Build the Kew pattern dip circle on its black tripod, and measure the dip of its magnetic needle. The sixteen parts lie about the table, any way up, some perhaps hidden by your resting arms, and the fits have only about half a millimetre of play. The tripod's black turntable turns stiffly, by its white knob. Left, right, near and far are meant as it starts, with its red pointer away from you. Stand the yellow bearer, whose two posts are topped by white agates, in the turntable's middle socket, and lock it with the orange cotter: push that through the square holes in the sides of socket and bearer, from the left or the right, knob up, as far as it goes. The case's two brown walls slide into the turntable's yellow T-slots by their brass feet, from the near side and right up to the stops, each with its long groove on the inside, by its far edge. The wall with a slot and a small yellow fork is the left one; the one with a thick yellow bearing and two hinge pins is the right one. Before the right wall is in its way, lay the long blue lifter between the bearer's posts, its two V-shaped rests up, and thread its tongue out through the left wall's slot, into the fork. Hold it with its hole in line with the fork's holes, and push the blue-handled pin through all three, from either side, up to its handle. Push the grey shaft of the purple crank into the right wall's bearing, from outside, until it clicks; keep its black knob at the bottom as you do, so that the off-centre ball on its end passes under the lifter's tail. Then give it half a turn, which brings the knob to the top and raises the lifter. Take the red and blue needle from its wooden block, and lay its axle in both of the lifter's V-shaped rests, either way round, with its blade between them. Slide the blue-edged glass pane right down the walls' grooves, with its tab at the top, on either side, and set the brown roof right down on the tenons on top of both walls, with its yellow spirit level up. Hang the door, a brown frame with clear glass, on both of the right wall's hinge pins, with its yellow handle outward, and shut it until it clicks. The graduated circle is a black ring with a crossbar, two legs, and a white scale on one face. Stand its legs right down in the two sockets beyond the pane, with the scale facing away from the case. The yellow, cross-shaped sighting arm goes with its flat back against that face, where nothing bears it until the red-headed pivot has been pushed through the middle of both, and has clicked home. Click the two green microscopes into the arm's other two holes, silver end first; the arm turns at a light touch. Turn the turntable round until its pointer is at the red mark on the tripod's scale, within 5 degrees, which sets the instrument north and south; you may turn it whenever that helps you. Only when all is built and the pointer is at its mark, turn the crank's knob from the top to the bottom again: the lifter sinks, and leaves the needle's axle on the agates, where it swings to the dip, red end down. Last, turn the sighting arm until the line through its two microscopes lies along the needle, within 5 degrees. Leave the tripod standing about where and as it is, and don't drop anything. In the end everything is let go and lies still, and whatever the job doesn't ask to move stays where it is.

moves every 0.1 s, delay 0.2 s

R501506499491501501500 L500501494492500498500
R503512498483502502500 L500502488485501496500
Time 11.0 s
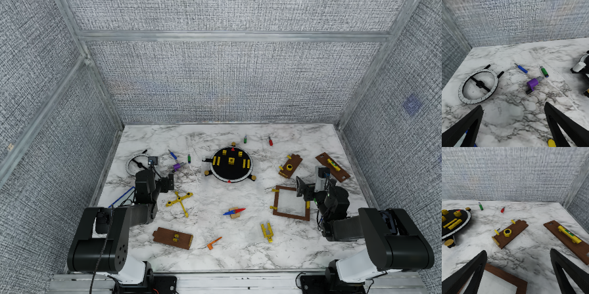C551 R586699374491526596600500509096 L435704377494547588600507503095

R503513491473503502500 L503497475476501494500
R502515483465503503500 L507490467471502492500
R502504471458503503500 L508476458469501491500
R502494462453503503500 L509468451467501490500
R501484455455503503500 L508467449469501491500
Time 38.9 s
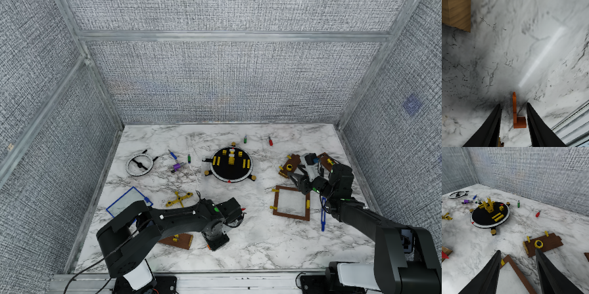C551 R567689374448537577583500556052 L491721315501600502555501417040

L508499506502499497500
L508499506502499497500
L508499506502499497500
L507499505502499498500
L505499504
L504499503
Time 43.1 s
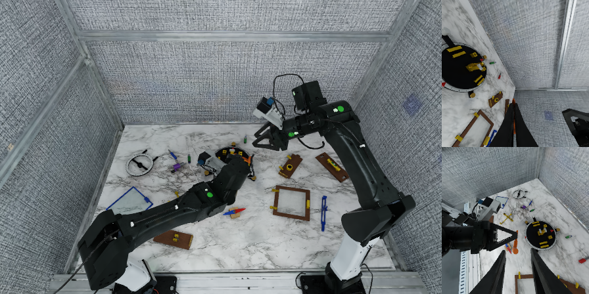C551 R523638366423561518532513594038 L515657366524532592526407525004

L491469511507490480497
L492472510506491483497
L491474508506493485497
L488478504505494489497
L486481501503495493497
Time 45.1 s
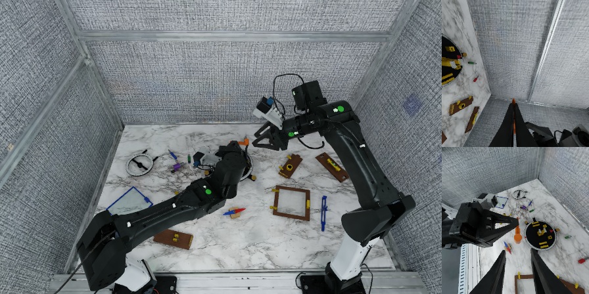C551 R523638366423561518532513594038 L511644369517517597492402519004

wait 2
R493510503499500499500
R486521507497500498500
R482525508498500498500
R479527508498500498500
R483518507499500499500
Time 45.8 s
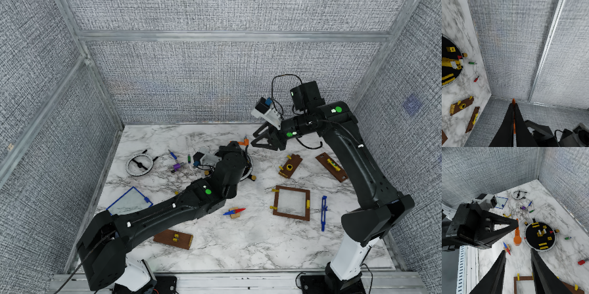C551 R522639367423561518532512594038 L511645369517517597492402519004

R486509505501501500500
R491506505
R494508504
R496508503
R497508502
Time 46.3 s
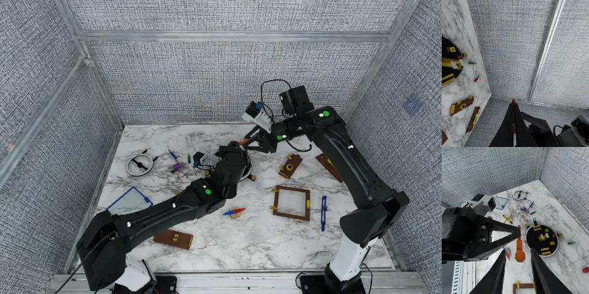C551 R516642368423561518531511595038 L511645369517517597493402519004

R497509501
R497510501
R497510500498500499468
R498508500498500499468
R499504501499500500484
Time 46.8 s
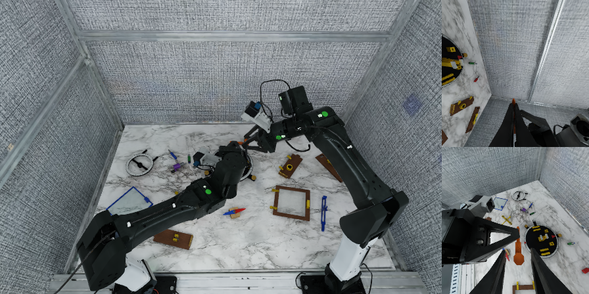C551 R516643368423561518531511594022 L511645369517517597493402519004

R499503500499500500493
R499503500499500500493
R499503500499500500493
R499502500 L502499500
L502499500
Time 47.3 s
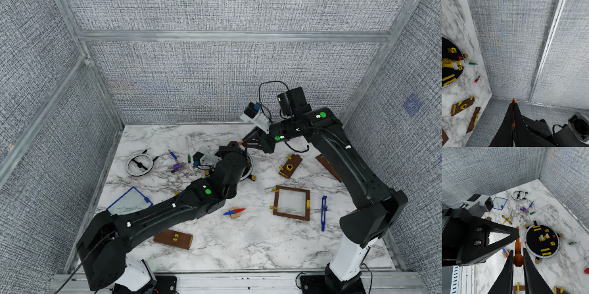C551 R515644369423561518532512594014 L511645370516518597493402519004

L502498500
L502498500
L502498500
L502498500
L502499500
L501498501
L501498501
L501498501
L501499500
L501498500
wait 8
R500501499500500499487 L500499500501500499520
L500498500501500499520
L500499500500500500515
R503500502 L499506500
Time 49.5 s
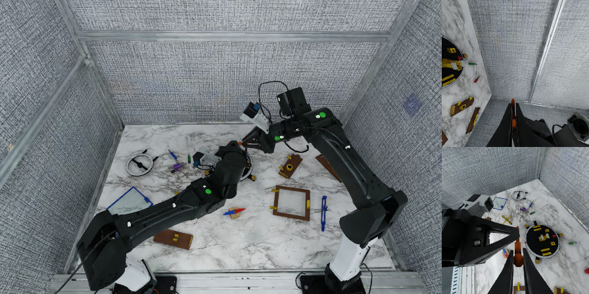C551 R515644368423561518532512594014 L511644370517516597492402518015

R503500502 L499506500
R503500502 L499506500
R502500502 L502495491500502499500
R502500502 L504485482502503495500
R502500502 L500485477502502495500
R501499502 L496485473502501495500
L494489471503505503500
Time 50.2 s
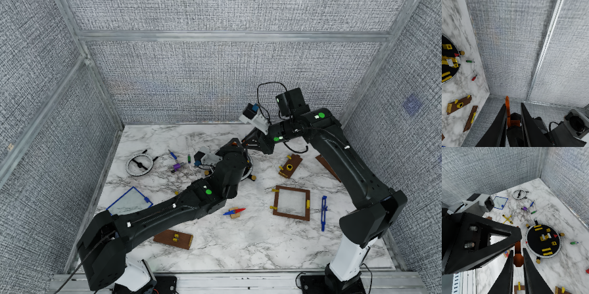C551 R515644368423562517531512594014 L512643368519516597491402518023

L496493469504511511500
L484508487506513526500
R499497500 L475524507507515539500
R497509502499497501490 L468540519509517549500
R495522505497494501490 L465546521510520555500
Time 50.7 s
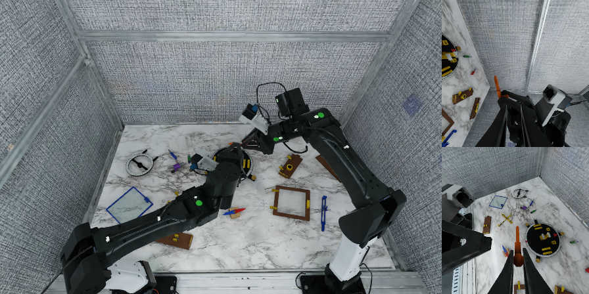C551 R515645368424562518532512594014 L511638360528512595501401513023

R495526508498493501490 L467547514512525557500
R497526511499494502490 L469544510514529557500
R500523516503494503490 L468542506517531556500
R501521519507493505490 L467542503520533555500
R504534527509491506490 L467548500519533551500
